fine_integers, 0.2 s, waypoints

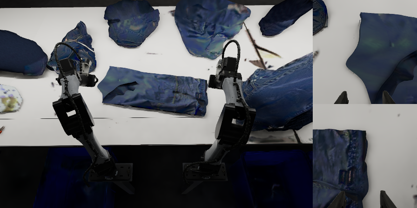R 425 -309 165, 55 -1 -83, -13 -99 -8, 42. L 467 358 154, 63 -21 -75, -20 -97 11, 43. Camera -184 0 952, 52 0 -85, 0 -100 -1
42522,-30916,16504,-29669,2253,-8908,4206,46659,35757,15396,27816,-2214,10219,4274

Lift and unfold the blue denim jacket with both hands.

45230,-30994,14584,-29441,2542,-9371,4180,49553,36535,14160,27167,-2832,11036,4192
